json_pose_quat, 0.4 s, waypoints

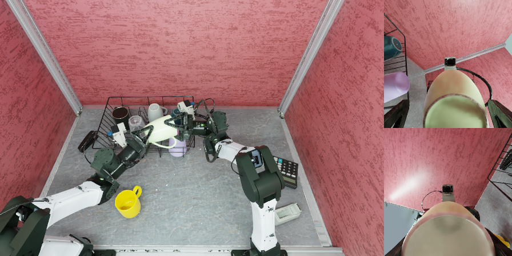R 389 26 274, -6 99 12, 27 13 -95, 82. L 363 85 267, 78 -62 12, -28 -16 95, 97. Camera -107 -58 879, 63 -1 -78, 0 -100 1
{"right": {"position": [0.389, 0.026, 0.274], "rotation": [0.743, -0.654, -0.113, -0.083], "gripper": 0.082}, "left": {"position": [0.363, 0.085, 0.267], "rotation": [0.617, 0.634, 0.193, 0.425], "gripper": 0.097}}

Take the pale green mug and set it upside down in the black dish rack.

{"right": {"position": [0.389, 0.027, 0.272], "rotation": [0.743, -0.655, -0.112, -0.082], "gripper": 0.040}, "left": {"position": [0.369, 0.080, 0.272], "rotation": [0.621, 0.629, 0.191, 0.426], "gripper": 0.055}}
